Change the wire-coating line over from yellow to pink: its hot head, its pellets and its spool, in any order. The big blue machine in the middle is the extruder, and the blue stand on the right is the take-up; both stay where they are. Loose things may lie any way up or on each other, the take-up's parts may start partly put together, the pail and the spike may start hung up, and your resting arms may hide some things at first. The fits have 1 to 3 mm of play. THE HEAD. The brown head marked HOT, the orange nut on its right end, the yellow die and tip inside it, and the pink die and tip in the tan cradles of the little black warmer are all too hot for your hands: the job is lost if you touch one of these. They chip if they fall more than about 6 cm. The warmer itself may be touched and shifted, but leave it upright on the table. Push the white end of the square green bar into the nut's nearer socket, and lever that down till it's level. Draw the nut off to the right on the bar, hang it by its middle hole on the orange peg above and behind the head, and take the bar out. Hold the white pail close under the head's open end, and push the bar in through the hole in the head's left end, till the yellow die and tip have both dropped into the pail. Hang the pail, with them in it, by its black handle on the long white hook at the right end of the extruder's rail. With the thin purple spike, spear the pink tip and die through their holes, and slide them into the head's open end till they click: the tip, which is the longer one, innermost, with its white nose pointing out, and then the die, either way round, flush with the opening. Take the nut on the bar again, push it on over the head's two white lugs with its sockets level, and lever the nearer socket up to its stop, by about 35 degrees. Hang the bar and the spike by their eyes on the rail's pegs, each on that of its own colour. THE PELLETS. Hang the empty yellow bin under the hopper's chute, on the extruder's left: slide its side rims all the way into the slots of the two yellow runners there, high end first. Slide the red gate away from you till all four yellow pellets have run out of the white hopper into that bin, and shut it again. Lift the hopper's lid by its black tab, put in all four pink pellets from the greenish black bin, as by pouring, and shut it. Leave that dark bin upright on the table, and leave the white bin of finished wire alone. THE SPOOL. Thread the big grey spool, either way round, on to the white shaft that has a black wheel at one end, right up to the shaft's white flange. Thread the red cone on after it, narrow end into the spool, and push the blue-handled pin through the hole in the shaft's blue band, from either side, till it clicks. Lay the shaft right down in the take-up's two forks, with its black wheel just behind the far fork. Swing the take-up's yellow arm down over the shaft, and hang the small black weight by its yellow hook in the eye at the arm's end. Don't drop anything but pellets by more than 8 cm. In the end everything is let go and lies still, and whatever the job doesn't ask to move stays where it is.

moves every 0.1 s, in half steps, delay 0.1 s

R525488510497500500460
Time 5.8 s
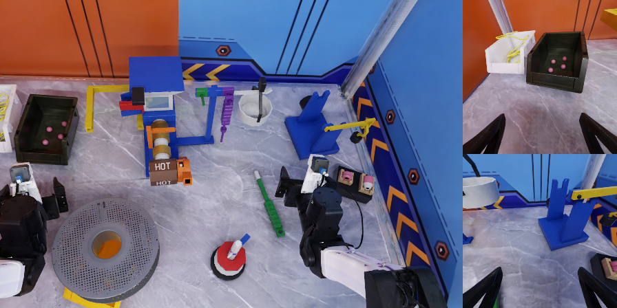C559 R573684350505532595600500495095 L412693337467537587594512530094

R549476523494498500460
R567458535494498500460
R547446536502494499476
R541458536497490500485
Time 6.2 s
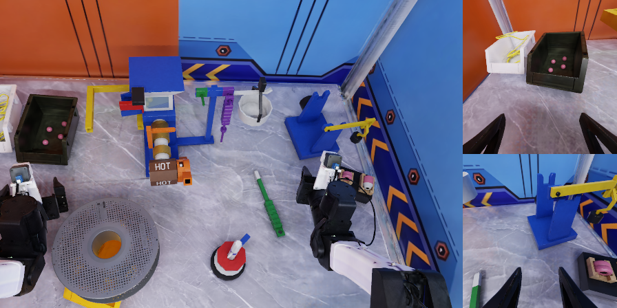C559 R585682353509536593600500490035 L412693337467537587594512530094

R547480533489488502500
R558490537484490503500
R561488540485490505500
R557492538485486505500
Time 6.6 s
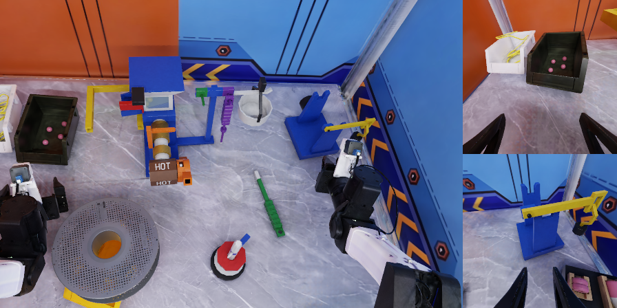C559 R595680358508541591600500491032 L412693337467537587594512530094

R556488534487486503500
R558484537490488504500
R556484537490488504500
R553486536491488502500
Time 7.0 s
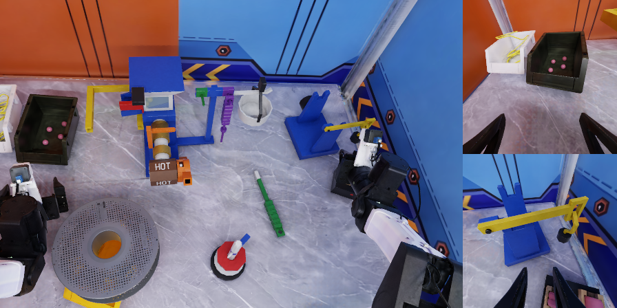C559 R607678363506547588600501492032 L412693337467537587594512530094

R534490527494488502500
R522492523494488502500
R518492524495490504500
R522488529497492503500
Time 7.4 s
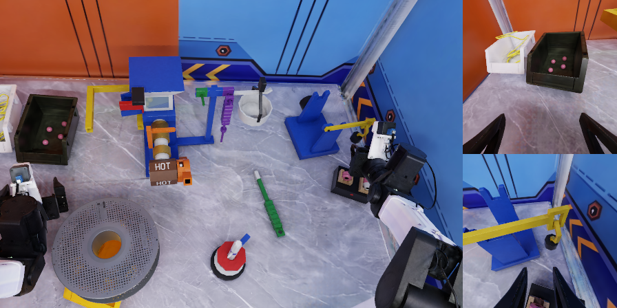C559 R613678366503550586600502495032 L412693337467537587594512530094

R522484526498492501500
R517486520498492501500
R513486518500494503500
R513488518500494503500
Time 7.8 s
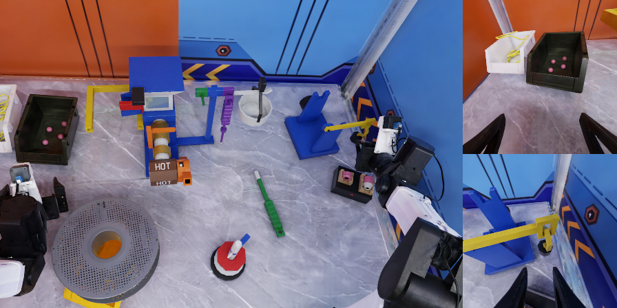C559 R617678369502551586600503496032 L412693337467537587594512530094

R513488518500494503500
R514486519
R512486516
R506486513
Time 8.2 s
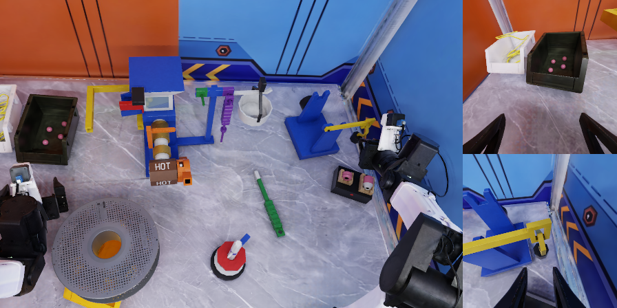C559 R619678371501552585600503496032 L412693337467537587594512530094

R501488510
R499488508
R501486510
R501486510
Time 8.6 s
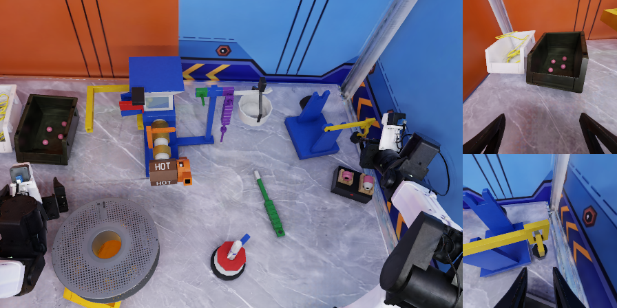C559 R619678371501553585600504497032 L412693337467537587594512530094

R501488507
R501494504
hold
hold
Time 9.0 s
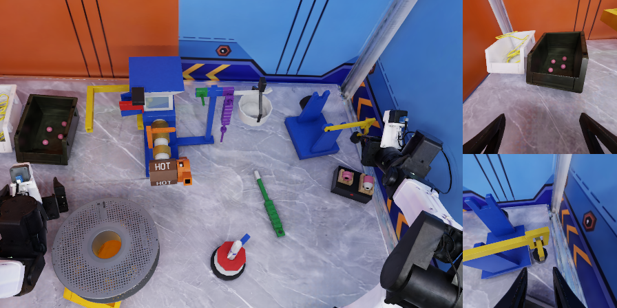C559 R620676372499552586600504499032 L412693337467537587594512530094

hold
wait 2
R496506514
R493514525504500499500
R491518532
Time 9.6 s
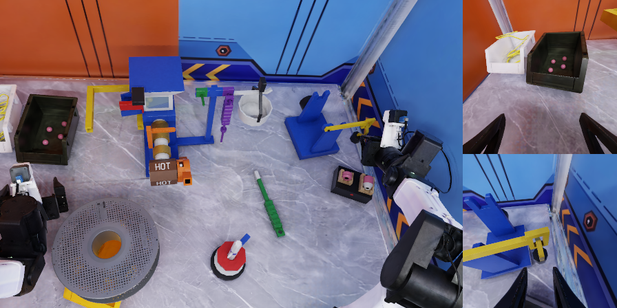C559 R620678373499552585600504499032 L412693337467537587594512530094

R491514529
R492504528506500498500
R500496524507502496500
R503496521507504496500
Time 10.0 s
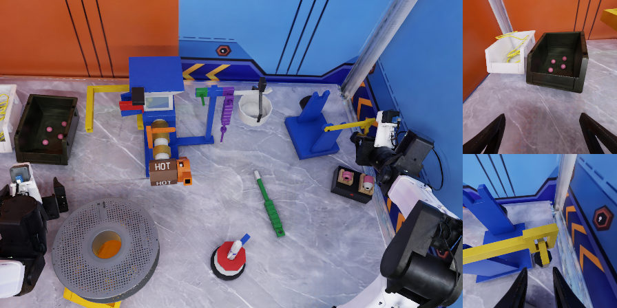C559 R619682376497552585600505500032 L412693337467537587594512530094

R501502520506504498500
R500506521
R500506521
R502500517
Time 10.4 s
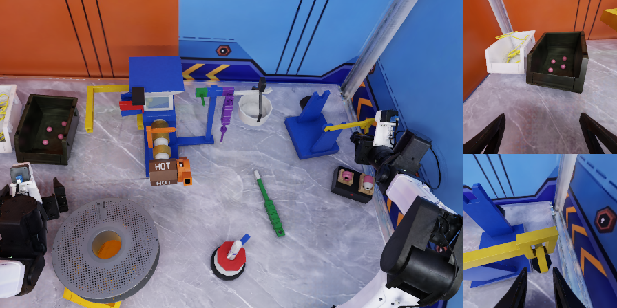C559 R619684377497552585600505500032 L412693337467537587594512530094

R500494513505504496500
R500488513505504496500
R499488511505504496500
R499490511
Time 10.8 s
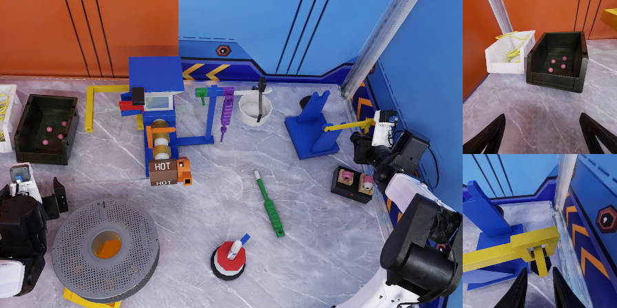C559 R619684378497552585600505500032 L412693337467537587594512530094

R499492508
R500494506
R501496504
hold
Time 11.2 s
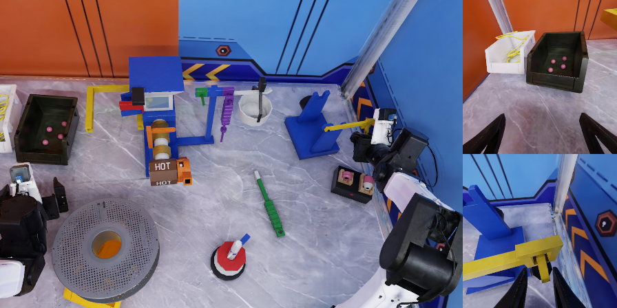C559 R619683379499551586600503499032 L412693337467537587594512530094

hold
hold
hold
hold
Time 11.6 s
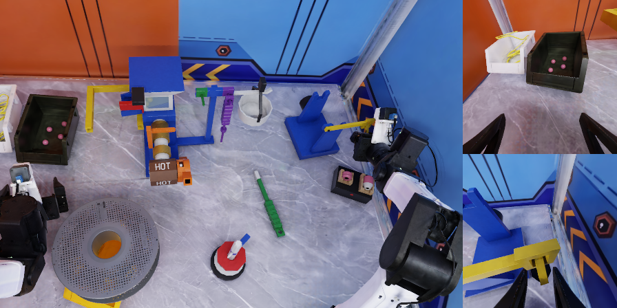C559 R619683379500550586600503499032 L412693337467537587594512530094

R499502498498498501467
R499502498498498501468
R499502498498498501487
R499502498498498501494
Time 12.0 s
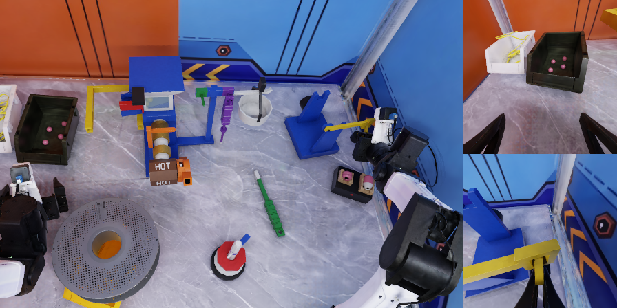C559 R619683379500550586600503499007 L412693337467537587594512530094

R499502498498498501494
R499502498498498501494
hold
hold
hold
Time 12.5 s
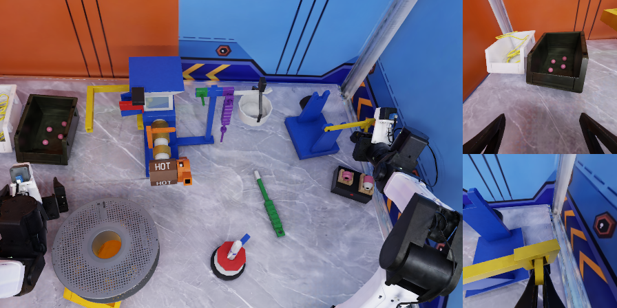C559 R619683379499551586600503499007 L412693337467537587594512530094

hold
hold
hold
hold
R499496498
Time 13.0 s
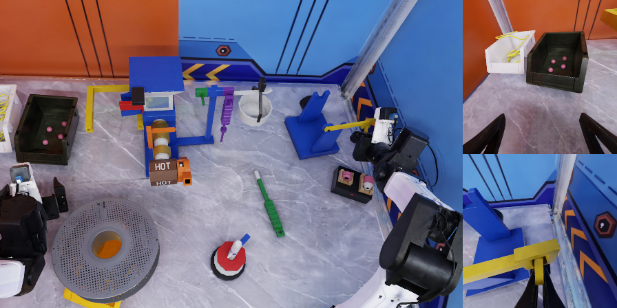C559 R619683379499551586600504499007 L412693337467537587594512530094

R499490498
R499486498
R500480500
R503480495
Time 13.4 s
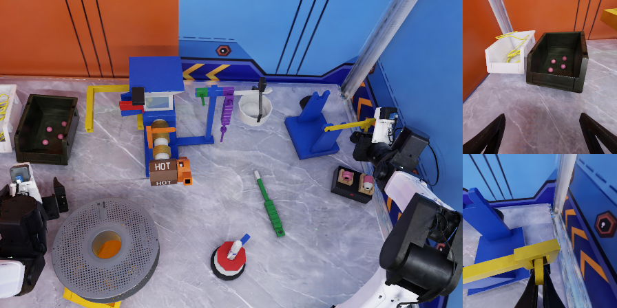C559 R619683379498552586600505499007 L412693337467537587594512530094

R506478489503502497494
R508478488
R507478483
R507478478
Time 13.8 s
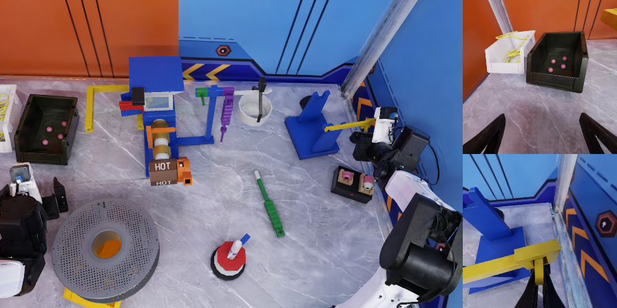C559 R619683379497552585600505500007 L412693337467537587594512530094

R510478475
R511478470
R512480465503504497494
R512482465503506497494
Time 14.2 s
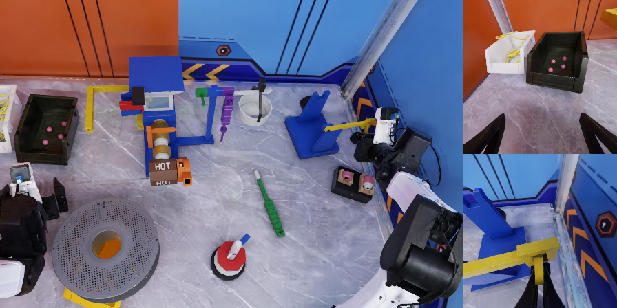C559 R619682378496551586600505502007 L412693337467537587594512530094

R500500500500500500494
R500500500
hold
R503500497
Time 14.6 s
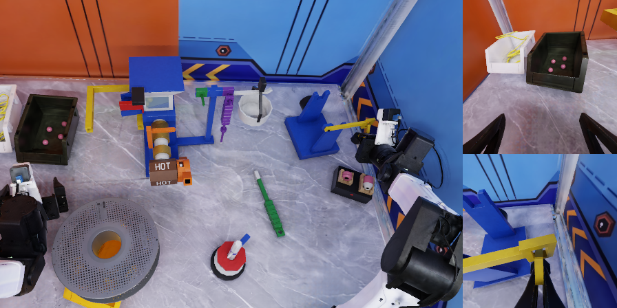C559 R619681377495551586600506502007 L412693337467537587594512530094

hold
R503494497
R503490497
R503486497
R503482495
R505480490
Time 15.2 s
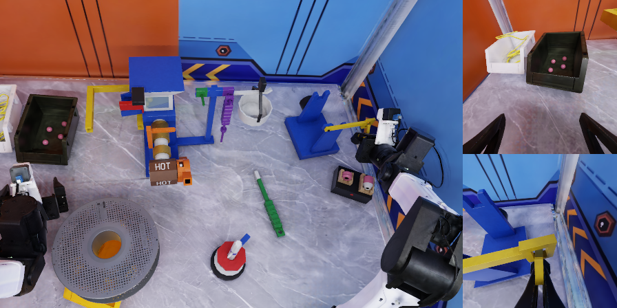C559 R619681377495552586600506502007 L412693337467537587594512530094

R505478488
R506478482
R506478476
R507478475
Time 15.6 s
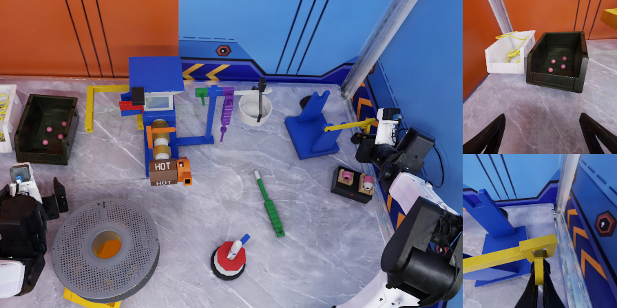C559 R619681377494552586600506503007 L412693337467537587594512530094

R509480471
R509480468
R506480471
R505480469
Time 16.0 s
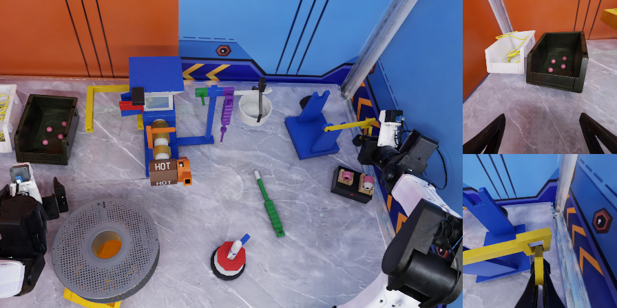C559 R620681375494553585600507502007 L412693337467537587594512530094

R505478469505502496494
R505470475507502496494
R504464483509500495494
R502462490510500494494
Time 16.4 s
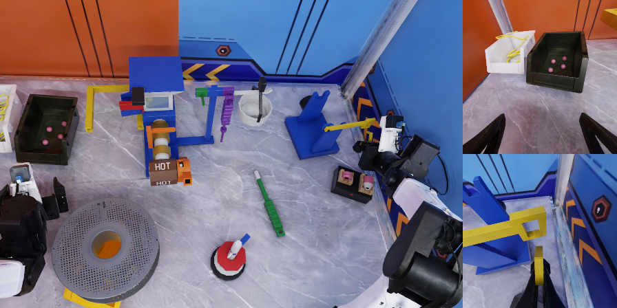C559 R621683372494554584600508501007 L412693337467538587594512530094

R501464492510500494494
R501464492510500494494
R501464492510500494494
R502464496510500494494
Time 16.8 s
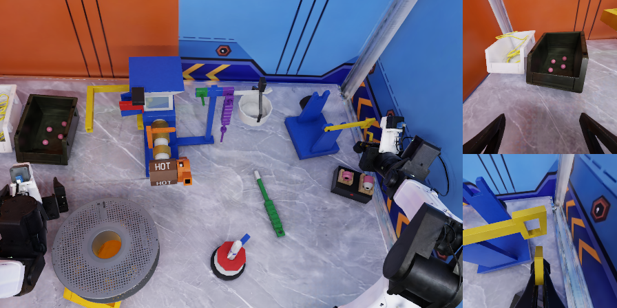C559 R620682371494554584600508502007 L412693337467538587594512530094

R503472500509502495494
R503488503505502496494
hold
R501504502
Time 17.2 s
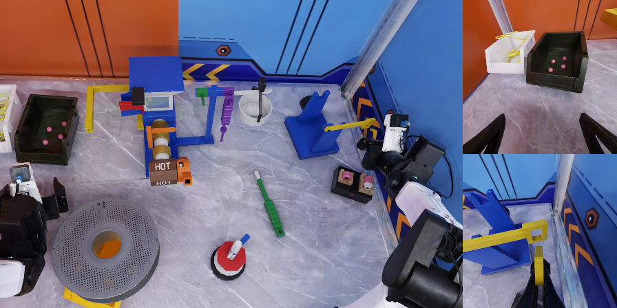C559 R620678371495551586600505502007 L412693337467538587594512530094

R501504502
R501504502
R501504502
R503504500
R503504500
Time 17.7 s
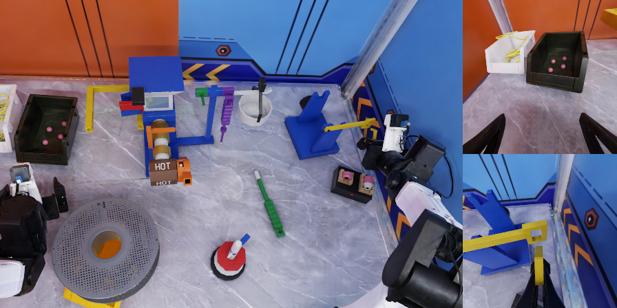C559 R620678371496550586600505502007 L412693337467538587594512530094

R503504500
R503504500
hold
hold
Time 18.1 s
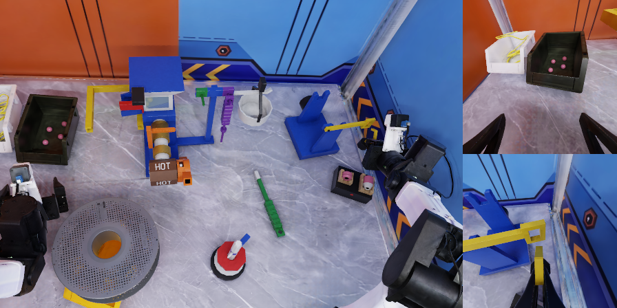C559 R621678371497551586600505501007 L412693337467538587594512530094

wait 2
R502500475500498503494
R505498451500496503494
R484492429501490502494
R462474422504484499494
R444466435507480499494
